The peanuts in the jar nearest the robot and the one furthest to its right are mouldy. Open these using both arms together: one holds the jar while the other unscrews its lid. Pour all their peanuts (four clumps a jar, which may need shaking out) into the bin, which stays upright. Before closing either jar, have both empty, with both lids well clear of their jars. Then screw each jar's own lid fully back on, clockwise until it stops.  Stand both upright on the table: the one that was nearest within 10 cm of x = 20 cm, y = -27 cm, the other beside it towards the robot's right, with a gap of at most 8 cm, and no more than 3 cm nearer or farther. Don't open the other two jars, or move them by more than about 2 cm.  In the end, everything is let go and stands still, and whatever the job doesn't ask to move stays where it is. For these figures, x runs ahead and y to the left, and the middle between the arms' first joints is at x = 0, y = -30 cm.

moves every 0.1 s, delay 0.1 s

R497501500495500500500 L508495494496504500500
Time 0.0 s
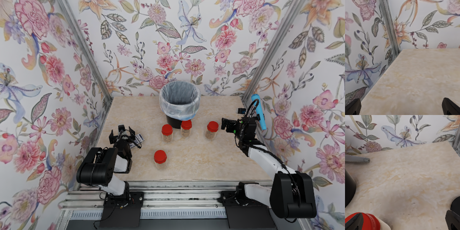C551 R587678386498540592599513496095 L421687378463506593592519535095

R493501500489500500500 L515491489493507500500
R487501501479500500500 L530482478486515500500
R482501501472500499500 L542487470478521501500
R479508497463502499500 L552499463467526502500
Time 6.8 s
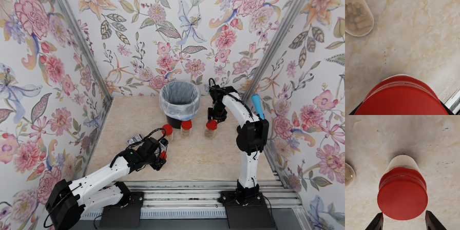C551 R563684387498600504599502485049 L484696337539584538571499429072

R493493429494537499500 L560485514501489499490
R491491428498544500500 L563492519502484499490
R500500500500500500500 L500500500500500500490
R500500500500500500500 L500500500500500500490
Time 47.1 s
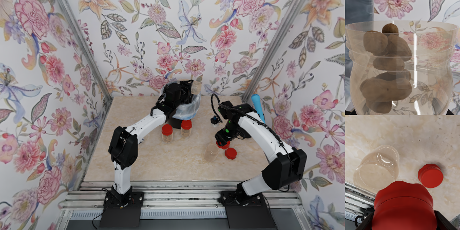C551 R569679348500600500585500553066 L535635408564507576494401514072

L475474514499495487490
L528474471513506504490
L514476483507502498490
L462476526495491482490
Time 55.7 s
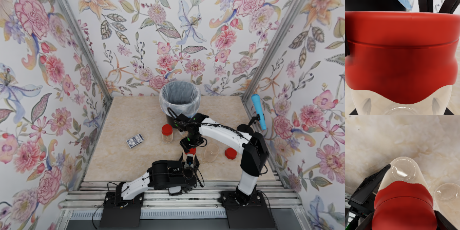C551 R525692345498600500585502553066 L524711348514502599599500486072

R499508500
R499508499
R499507500
R500505500
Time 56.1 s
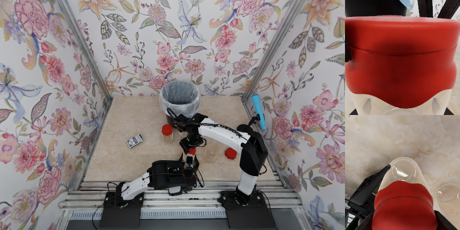C551 R524693345499600500585501552066 L524711348514502599599500486072

R500504500
R500504500
R500504500
R500504499
R500503500
R500503500499514499490
R500503499499528500490
R500503500499548500490
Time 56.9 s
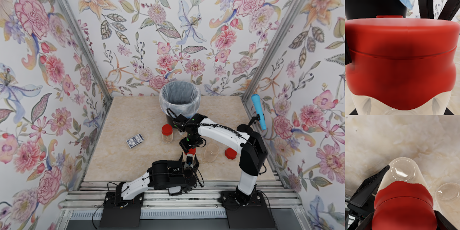C551 R524693345499600500588501547066 L524711348514502599599500486072

R500503500499562500490
R500502499499571500490
R500501500499574500490
R500501500499567500490
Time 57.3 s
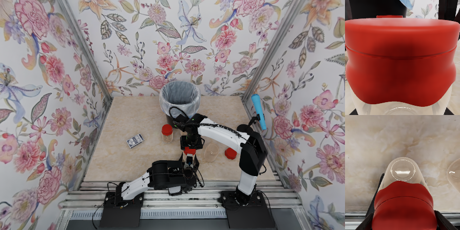C551 R524693345499600500600501494066 L524711348514502599599500486072

R500501500499558500490
R500501500499545500490
R500501500499536500490
R500501500499528500490
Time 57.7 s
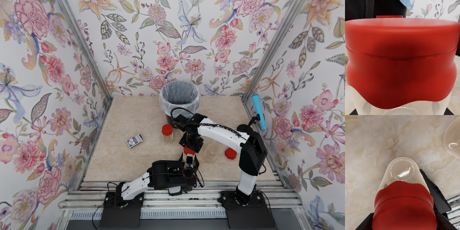C551 R524693346500600500583500445066 L524711348514502599599500486072

R500501500499524500490
R500501500499521500490
R500501500499519500490
R500500500500500500490
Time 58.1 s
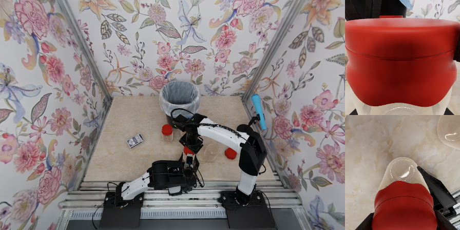C551 R524693346500600500575500433066 L524711348514502599599500486072

hold
hold
hold
R500499501499501500530
R500499500499501501530
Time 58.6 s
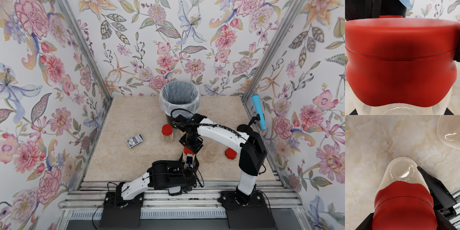C551 R524693346500600500574500433069 L524711348514502599599500486072

R501483500499500501522
R502465500
R527459502500492501500 L500499492500502500524
R554462503499484500500 L499497484500504500524
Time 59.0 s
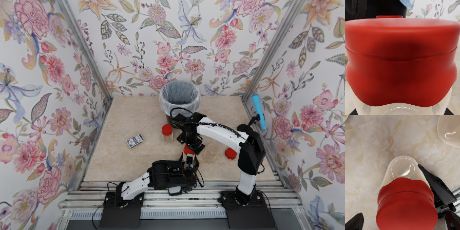C551 R523690346499600500575501433094 L524711348514503599599500486074

R582475500498476499500 L499494469500508500519
R592480498499469500500 L501485459500510496500
R591486496500464500500 L511479454500513493500
R587489498501461501500 L521477453499514492500
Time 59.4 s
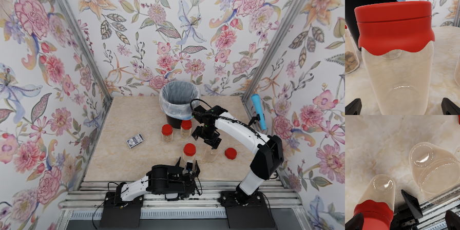C551 R547684349500600499583499444094 L523713338522505598597508478094

R584492500501459501500 L541481473500512491500
R584493501501458501500 L556485491501509491500
R577503500501458501500 L567489505501507491500
R570513499501459500500 L567497510502508495500
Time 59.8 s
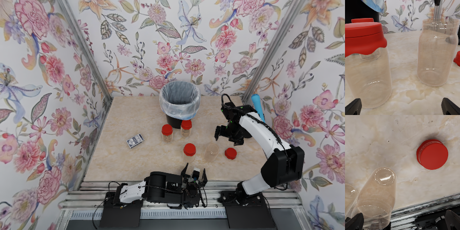C551 R576684351499600498595500468094 L535709328533503595595503467094

R543536498502467500500 L550503513502507499500
R519552502504476500500 L537505515502506500500
R503550505506483500500 L521502511501505499500
R500538512509490501500 L513498506501504498500
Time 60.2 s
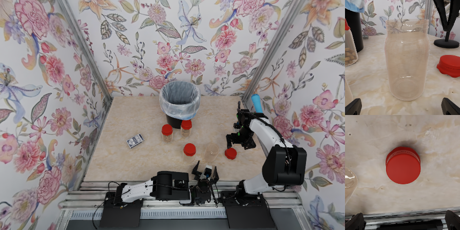C551 R591698346499600491600500492094 L549711332535502593593503464094

R500518518510494501500 L509495502501504496500
R499506516508496501500 L508493500501504495500
R499498512506496501500 L508493500501504495500
R499496507504497501500 L507493500500503494500
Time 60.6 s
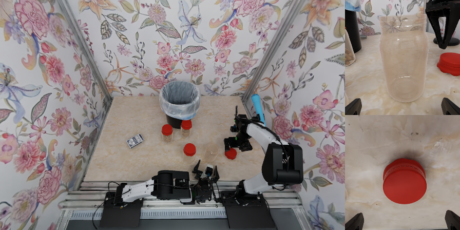C551 R591706349500600496600500497094 L550712333537503593593505463094

R499496504503497501500 L506493501500502494500
R499496503503497500500 L504493501500501495500
R499496503502498500500 L502495501500501496500
R499496502 L500497501
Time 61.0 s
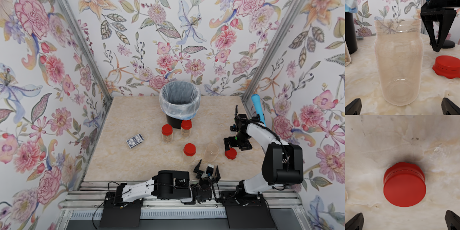C551 R591706350500600498600500499094 L552711333539502592592502461094

R500496501
R500496501
R500496501
R499497501
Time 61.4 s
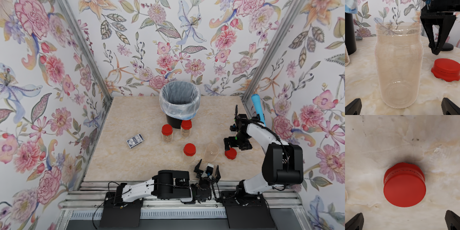C551 R591706350500600498600500500094 L552710333539501592592500461094

R499498501
hold
hold
hold
hold
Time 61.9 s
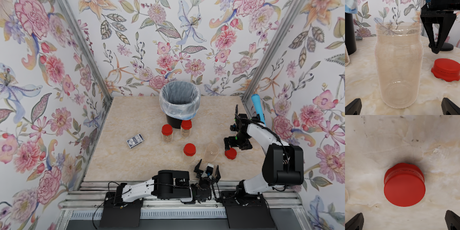C551 R591705350500600499600500500094 L552710333539501592592500461094

hold
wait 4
R501510499500499500500 L503501511
R501519499500497500500 L507502521
R501531498500496500500 L512503533
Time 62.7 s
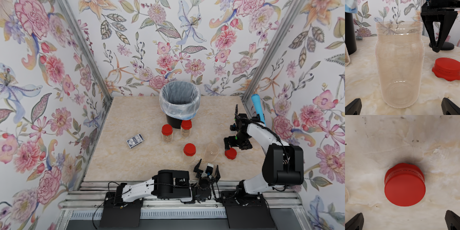C551 R591705350500600500600500500094 L552710334539501592592501461094

R501541497499496500500 L518503539
R501539499500497501500 L519504531
R501533502 L517505522
R501520504 L514504509500503501500
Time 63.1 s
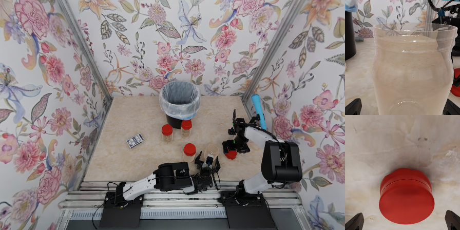C551 R591714349500600498600500502094 L555711347536501593593500464094

R501513503 L511503501500503501500
R501510500 L508502498
R501510497 L506501498
R501510495 L506500498
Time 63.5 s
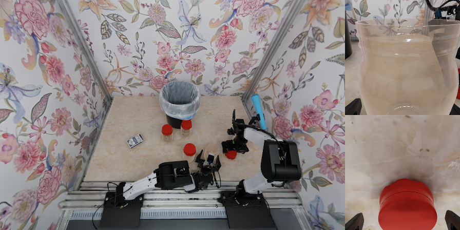C551 R591716351499600502600501503094 L556711348538502593593501462094

R501510494497499500500 L506500498
R501508495 L505501499
R501505498 L503501498
R502502499 L501501499
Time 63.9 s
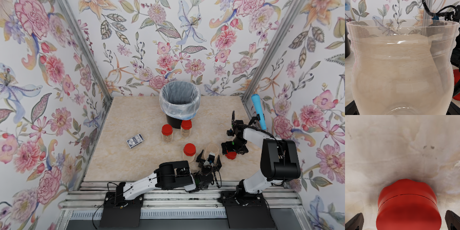C551 R591718350499600499600501504094 L558712348538501592592501462094

R501500500
R501500499
hold
hold
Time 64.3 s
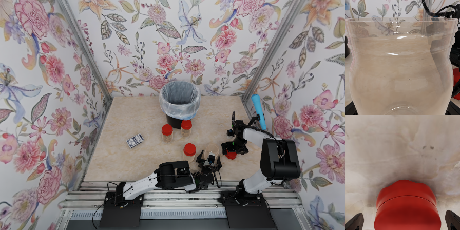C551 R591719350499600499600501504094 L558712348539502592592501461094

R500500500500500500460 L500499500500500500460
R500500500500500500460 L500499500500500500460
R500500500500500500472 L500499500500500500476
R500500500500500500482 L500499500500500500481
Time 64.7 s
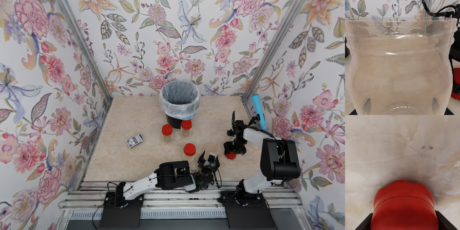C551 R591719350499600499600501504066 L558712348539502592592501461072

R500500500500500500482 L500499500500500500481
R500500500500500500482 L500499500500500500481
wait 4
R500488500
R500477500
R500455500
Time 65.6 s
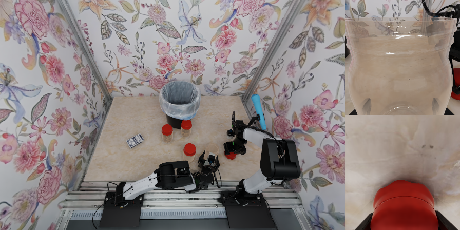C551 R591718349499600498600501504066 L558712348539502592592501461072

R500435503
R500420502
R500415495
R486426487496497500490
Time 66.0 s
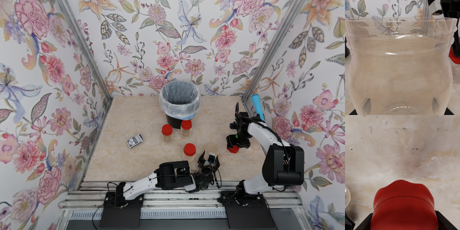C551 R591700353500600503600500504066 L558712348539502592592501461072

R473438480494495500490
R450464475494492500490
R434481475495490500490
R429493477496491500490
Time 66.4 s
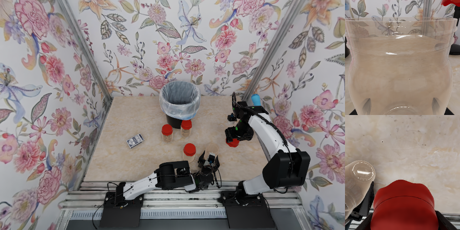C551 R581683351500600501599500514066 L558712348539502592592501461072

R431495483499493500490
R452506492
R470516498501502500490
R488521502501505500490
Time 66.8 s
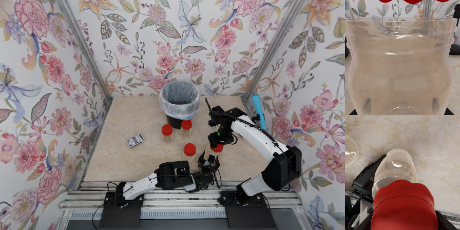C551 R560684345499600498596501528066 L558712348539502592592501461072

R495521503502505500490
R499519502501503499490
R501518502501503498490
R501514502502502498490
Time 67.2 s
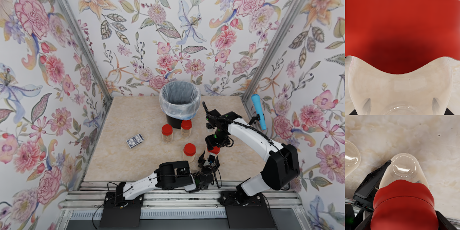C551 R558691345498600498597503525066 L558712348539502592592501461072

R501513502
R501508502
R501504502
R501504502
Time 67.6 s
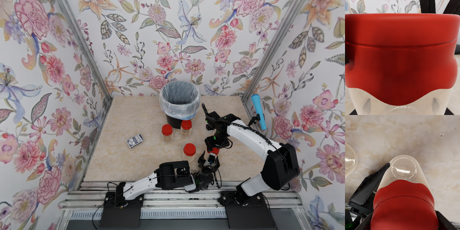C551 R558693345498600498597503525066 L558712348539502592592502461072

R501504502
R501504501
R501504501
R501504501
R501504501
R501504501501515498490
R501504501500529498490
R501504501500549498490
R501504502500563498490
R501503502500570498490
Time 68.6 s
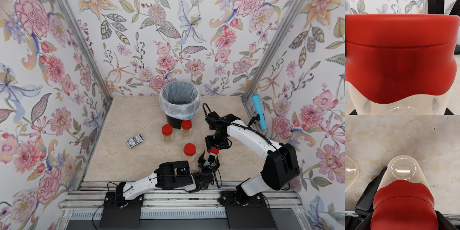C551 R557693345498600498600502499066 L558712348539502592592502461072

R501501501500573498490
R501501501500566498490
R502502501500558497490
R502502501500546497490
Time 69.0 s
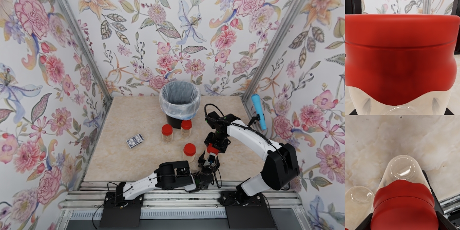C551 R557693346497600499580502440066 L558712348539502592592502461072

R502502501500537497490
R502502501500529498490
R503502501500525497490
R503502500500521497490
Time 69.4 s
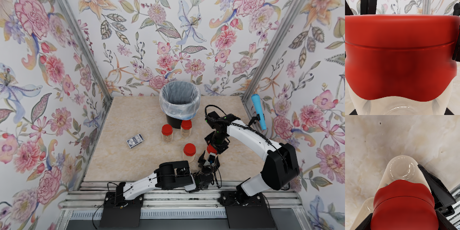C551 R557693346497600499556501417066 L558712348539502592592502461072

R502502500500519498490
R503502500500518498490
R503502500500519498490
R500500500500500500490 L498500500
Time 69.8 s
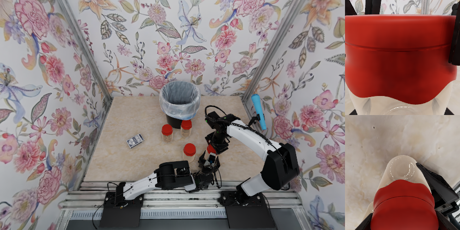C551 R557694346498600499548500412066 L558712348540502591591501459072

R500500500 L497500501
L497500501
L497500501
L498500501
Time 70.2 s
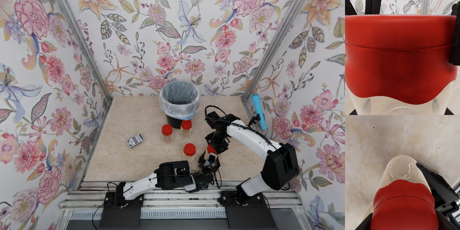C551 R557694346498600499548500412066 L558712348540502592592501460072

L498500501
R501500500500502498529
R502499501501502497529
R503490501501501497522 L499500500501500499524
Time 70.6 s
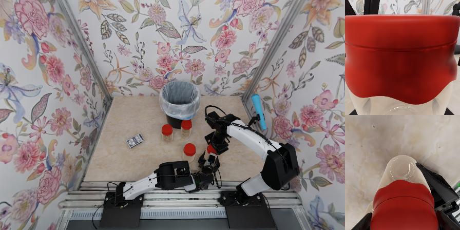C551 R557694346497600499548500412083 L558712348539502592592501461072

R503482501 L502500499500502499524
R509469503 L501499493500502500519
R515460505 L499500487
R526466505 L494497478
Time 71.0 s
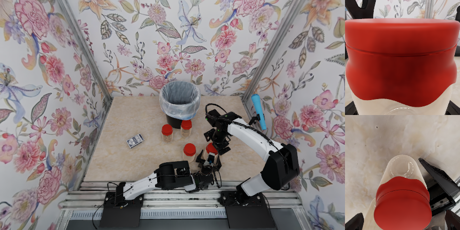C551 R557689347497600500547501412094 L557712348537501593593501463094

R534476503499499496500 L492492470
R533486500498498496500 L491485465501502498500
R527488500499497497500 L490481465501501496500
R516489500501496498500 L490482472501500496500
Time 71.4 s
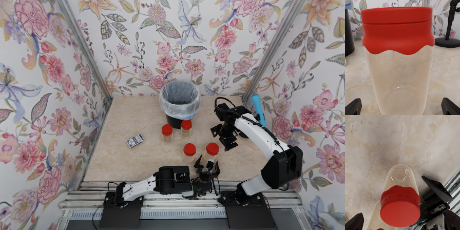C551 R566683349498600499544500410094 L553712339539503592592504461094

R508490500502496498500 L491485479500499496500
R504491500502496498500 L495488489500499497500
R503491500502497498500 L497491496
R503491500502498498500 L499493499
